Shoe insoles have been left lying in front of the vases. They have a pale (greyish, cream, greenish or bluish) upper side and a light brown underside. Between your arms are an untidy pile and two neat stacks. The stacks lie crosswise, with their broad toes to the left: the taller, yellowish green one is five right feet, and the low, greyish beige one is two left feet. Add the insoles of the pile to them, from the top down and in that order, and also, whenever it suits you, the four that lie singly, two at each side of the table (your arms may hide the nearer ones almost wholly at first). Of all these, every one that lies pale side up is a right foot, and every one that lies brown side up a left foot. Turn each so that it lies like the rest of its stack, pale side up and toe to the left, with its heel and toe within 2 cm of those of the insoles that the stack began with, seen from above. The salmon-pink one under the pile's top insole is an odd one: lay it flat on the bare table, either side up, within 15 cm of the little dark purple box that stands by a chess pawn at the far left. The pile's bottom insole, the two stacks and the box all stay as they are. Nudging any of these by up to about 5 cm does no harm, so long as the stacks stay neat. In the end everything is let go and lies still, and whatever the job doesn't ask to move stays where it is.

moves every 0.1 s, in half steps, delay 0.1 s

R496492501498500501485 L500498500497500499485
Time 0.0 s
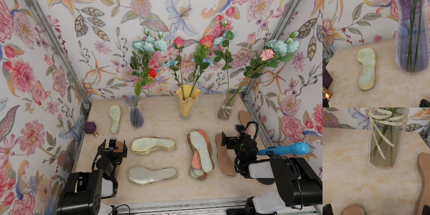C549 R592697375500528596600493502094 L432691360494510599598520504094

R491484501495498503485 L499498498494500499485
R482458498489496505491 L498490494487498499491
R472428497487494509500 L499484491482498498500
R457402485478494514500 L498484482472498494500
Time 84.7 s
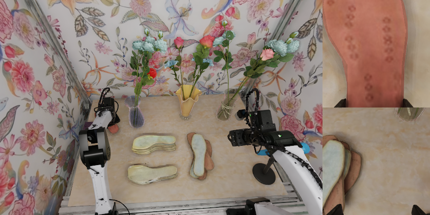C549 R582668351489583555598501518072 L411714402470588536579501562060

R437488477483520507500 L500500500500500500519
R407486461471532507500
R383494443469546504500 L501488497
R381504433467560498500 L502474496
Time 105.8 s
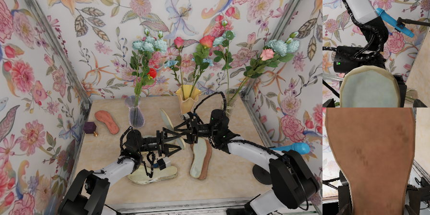C549 R510655347400505494506599489055 L516653337600493504507598481081

L500498500500500500481
L503498501500500500481
L503498501500500500469
L500500500500500500479
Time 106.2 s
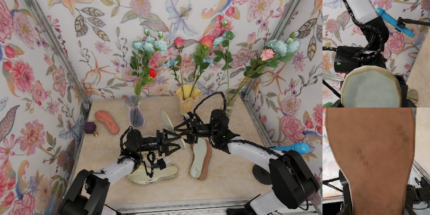C549 R510655347400505494506599489055 L517653337600493504508598482060

L499504498497500499486
L501504497497500499486
L501504497497500499486
R500500500498500501525 L499504498
R500500500498500501525 L499504498
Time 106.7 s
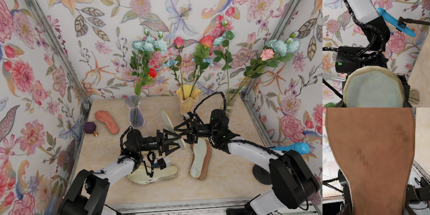C549 R510656347400505494506599489058 L517653337600493504508598482056

R500500500498500501518 L499504498
hold
hold
R500504500
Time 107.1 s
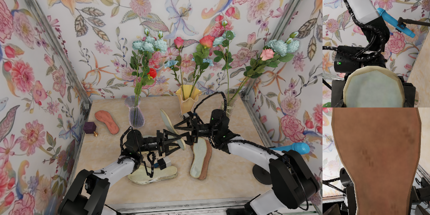C549 R510655348400504495505599490079 L517653337600493504508598481056

R513504501 L494502502
R526504502501502497500 L488502501498500501490
R561500505509514492500 L480502499483496504490
R594496507518528488500 L475500495469492508490
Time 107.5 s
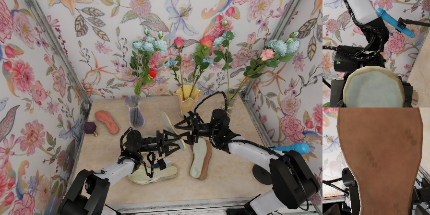C549 R511654348400504496505599490079 L517653337600493504508598480056

R624506506533548471500 L470502491442484514490
R635522509541562454500 L472506490422476520490
R644550510545566430500 L475530488403468531490
R650576513541568410500 L479556490390462540490
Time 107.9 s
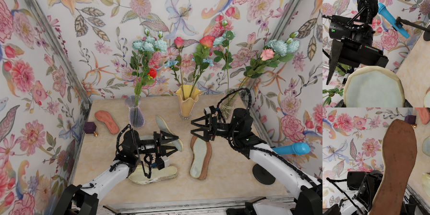C549 R530646349403511523513598511079 L513653335599500512505591458056

R653602514530558389500 L478578488384458550490
R656604512524550376500 L477596479384456557490
R661602504514532366500 L471620471388454570490
R664606494505522360500 L464636464392452576490
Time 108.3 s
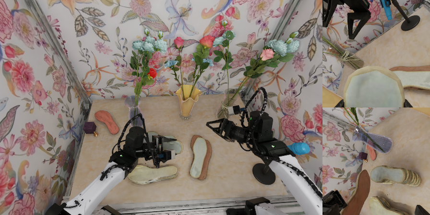C549 R552651353429541557560577520079 L511661334592531524501558419056

R659604486492508361500 L459654460402452584490
R649600483482498368500 L454666459410452589490
R621586480475494394500 L452656460429460581490
R595568480475492416500 L453636469447466569490
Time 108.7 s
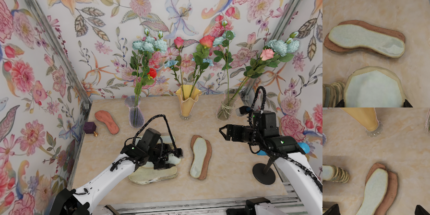C549 R572661354469570564595528516079 L509685329565574515505515401056

R561544479479492447500 L462600479469476547490
R538528485485494467500 L475572488484486527490
R521520488488496482500 L486544493493492512490
R513518491489498488500 L491532494496496505490
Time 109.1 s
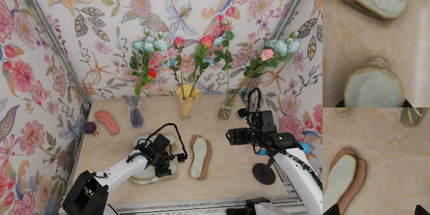C549 R581666352486579559598504518079 L503702325543590507515500401056

R509516492490498492500 L498516497
R507516493489500495500 L503504498
R504514492491500497500 L502500496
R504508495494500499500 L501500494
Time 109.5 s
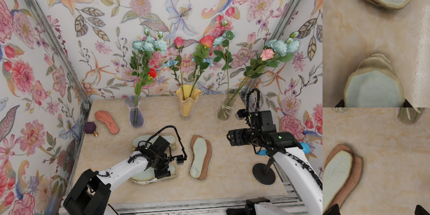C549 R582667351489581557598501518079 L502705326541591508517500402056

R502504496 L500500493
L500500493
L500500493
L500500493
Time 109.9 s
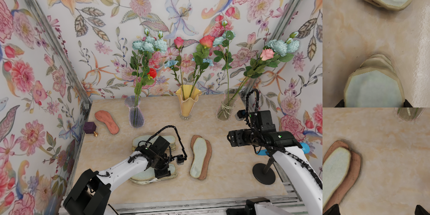C549 R582668351489583555598500518079 L503705326541591508517501402056

L500500493
L500500493
L501500494
L502500496
hold
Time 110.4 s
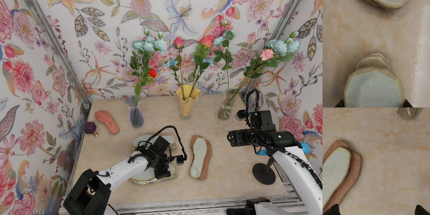C549 R582668351489583555598500518079 L502705325541591507517499402056

hold
hold
hold
R485498496495506503500 L500498500502502499525
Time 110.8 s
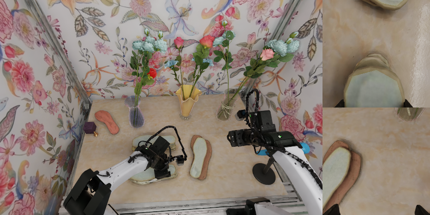C549 R582668351489583555598500518079 L503705325542591506517499401056

R470496491489512505500 L500498500500500500525
R433494475477526508500 L500498500500500500519
R405498462468538509500
R384512445464556504500 L499486503
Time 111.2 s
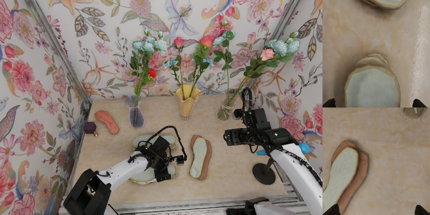C549 R574666350488585552599504515079 L503705325542591506517499401080

R382524434466572496500 L499474503
R393536432479578490500 L480446506502488499500
R410540437492580484500 L462422511505476497500
R450534454502570484500 L421402514507454496500
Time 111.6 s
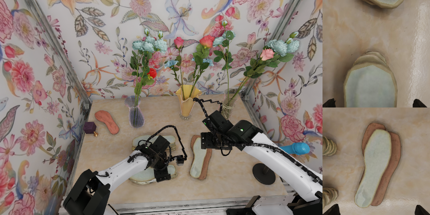C549 R549669340497592540600505495079 L501703324541591505517498402081

R474522472510558486500 L385394519508434494500
R502508489511542491500 L355404520508416497500
R515500497511528491500 L341418514504408499500
R519498499506516491500 L331436509500404500500
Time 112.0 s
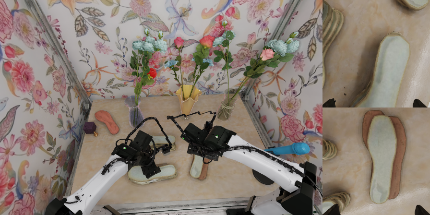C549 R540673336509591540596503472079 L485686327542588523546501411081

R516500499503508491500 L326446505499400498500
R513500498502504489500 L326450505502400499500
R512500497502504489500 L329446506503400498500
R511500498501502490500 L330446507506400498500
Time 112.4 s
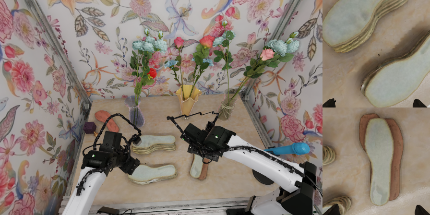C549 R541672336511590541595503468079 L458678329527587542584500446081

R508502497500502493500 L328448508509400499500
R504502499 L339458503509406499500
L348462502512414499500
L383468501511432502500
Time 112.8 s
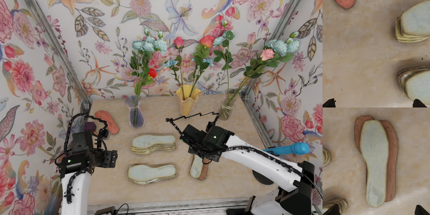C549 R543673335515590541594500467079 L432672329505585552600498494081

L410474505509448503500
L445476508509468506500
L463476510509480506500
L472476509509486506500
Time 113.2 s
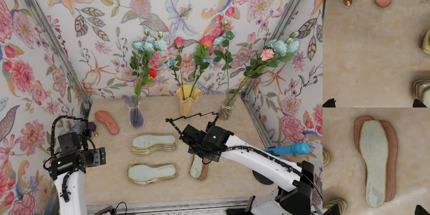C549 R543673335515590541594500467079 L421671329494585552599497516081

L477478508510488508500
L479478509509490506500
L479480509507490507500
L483480507507492507500
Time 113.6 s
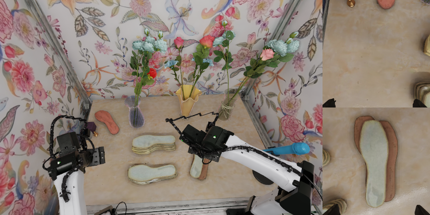C549 R543672335515590541594500467079 L420670329493584553598497518081

L486486504506494506500
L491494501
L497496499
hold
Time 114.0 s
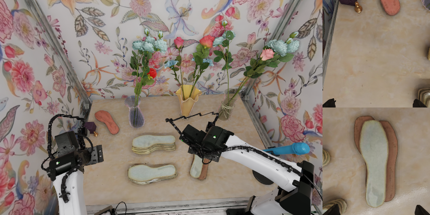C549 R543673335515590541594500467079 L418668330489583555598499522081

hold
hold
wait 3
R472512523512500511500
R444524546523502523500
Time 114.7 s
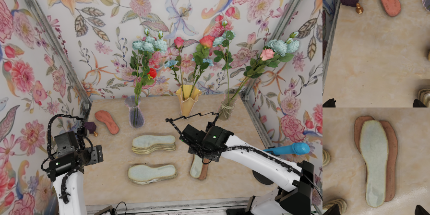C549 R542672336515590542594500467079 L418668330488582555598499522081

R445576551524504522500
R456624546522506514500
R487660523514506503500
R504668509511504498500
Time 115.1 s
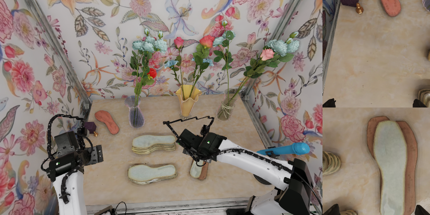C549 R537686340510587547594508467079 L418668330488582555598499522081

R518644498509504496500
R524622493507504496500
R517580496505504497500
R512552499505502497500
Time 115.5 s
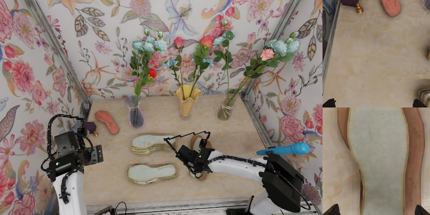C549 R541710337516587546594501466079 L418668330488582556598499522081

R507524503506502498500
R508514502
R513510501
R516510499
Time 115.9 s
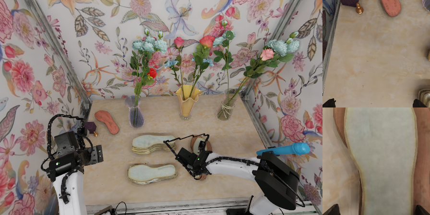C549 R540713338515587548594503466079 L418668330488582556598499522081

R518512498
R518512495
R517510496
R509504499
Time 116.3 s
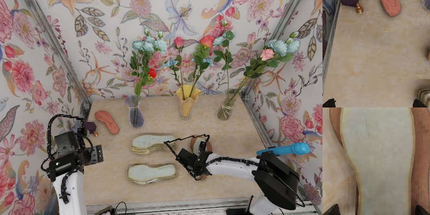C549 R542714337516586548594502466079 L418668330488582556598499522081

hold
hold
hold
hold
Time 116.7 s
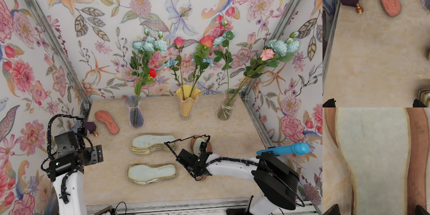C549 R542714337517586548594501465079 L418668330488582556598499522081

R500502500498500501460
R500502500498500501460
R500500500498500501476
R502500499498500501483
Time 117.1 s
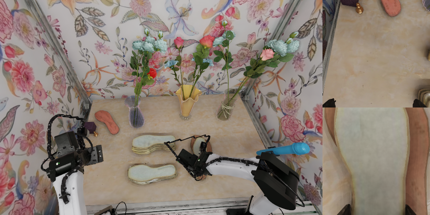C549 R542714337517586548594501465054 L418668330488582555598499522081

R500500500498500501483
R499500498498500501483
R499492498
R499482498
R491452504496494501490
R481422508492486498490
R462378518484470498490
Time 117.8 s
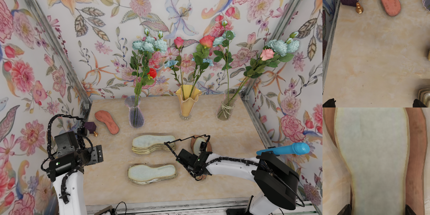C549 R542713337518586547594499466054 L418668330488582555598499522081

R451348528477456498490
R445332529471436495490
R445334522464418493490
R440358518461400488490
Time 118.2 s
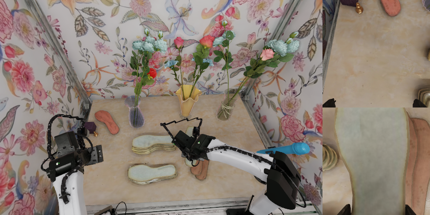C549 R532689345506589544599501485054 L418668330488582555598499522081

R436388516458386487490
R431426515462374489490
R427444513467368498490
R420476510478362507490
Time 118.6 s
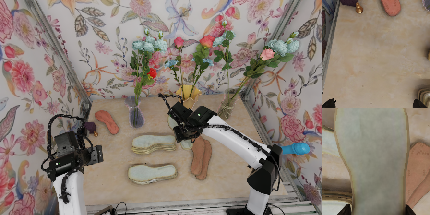C549 R520670354489595530594500534054 L418668330488582555598499522081

R412498513487360516490
R408534517497362524490
R400554526505364533490
R402574529514376539490
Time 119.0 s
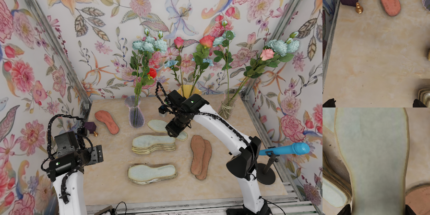C549 R508672359473596510557507582054 L418668330488582555598499522081

R401576535521386546490
R415570527523412545490
R429562523520432542490
R449548514515456533490
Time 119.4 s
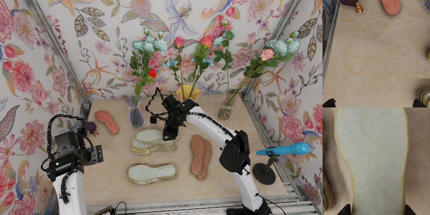C549 R499688363459591497511509599054 L418668330488582555598499522081

R458532513510472527490
R469516511507484522490
R475506509505488518490
R479500504501492516490
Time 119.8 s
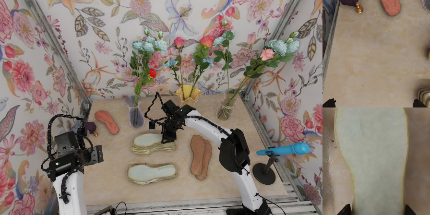C549 R496696364454589495499505600054 L418668330488582555598499522081

R482494502500492514490
R484490501499494513490
R486492500499494513490
R487492499498494511490
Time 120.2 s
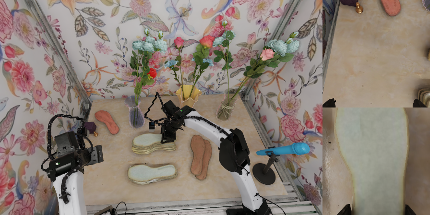C549 R495697365453588496498503600054 L418668330488582555598499522081

R489492498498494511490
R489490498498496511490
R492492498498496508490
R496496498
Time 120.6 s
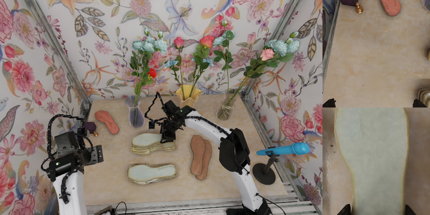C549 R494697365450586495496504600054 L418668330488582555598499522081

R499496498
hold
hold
hold
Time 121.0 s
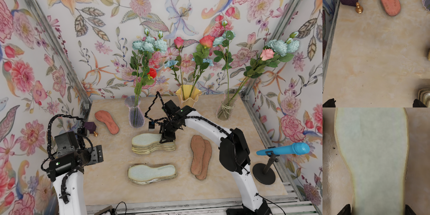C549 R493696365448585494494504600054 L418668330488582555598499522081

R501500502501502497522 L511498502506510501500
R503500501501502497522 L524494503513518501500
R501500502501502497518 L556484508530542506500
R501500502 L580470516547562510500
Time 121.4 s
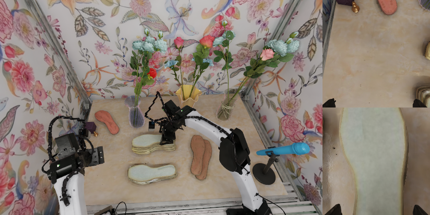C549 R493696365448585494494504600075 L420669329491581558598498518081

R503486501 L608460525563584516500
R503474501 L624452531574598521500
R520448494494518492500 L630450534581604525500
R534428490491534487500 L635446533587606526500
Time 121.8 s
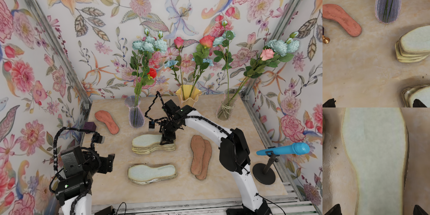C549 R493695364448585493495505600075 L436667330513563577598503481081

R568424472485566477500 L634444531593604527500
R596410460481590472500 L633444527598604529500
R617408449483612471500 L631440521603600528500
R626420448485624469500 L628438516609598526500
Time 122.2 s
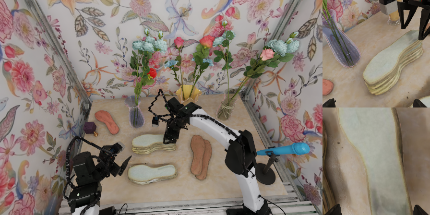C549 R502686361457590500524512596075 L456666333550535579576527440081

R632448449487632470500 L628438511612592524500
R630468450491638472500 L623444508614588523500
R632480449497640478500 L620444500619584520500
R633478450508642483500 L614444494624580516500
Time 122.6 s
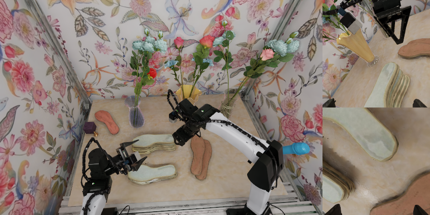C549 R521678352475596514576511564075 L476665336582512556539560430081

R627480457517636489500 L607452487622574510500
R619480462524628493500 L598460481619568505500
R594486476526602495500 L573456480604554501500
R572488486524580496500 L552456485590540498500
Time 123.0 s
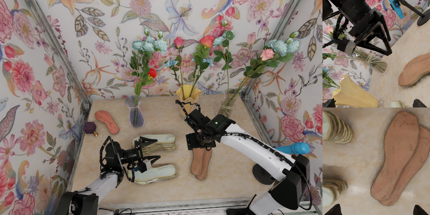C549 R538676343494596527600504508075 L494667336598499522512586451081

R544490497519552497500 L527458487564522496500
R529490500515530497500 L513472491541512497500
R518488502512516497500 L506480498523504499500
R516488502509510496500 L503486505513502498500
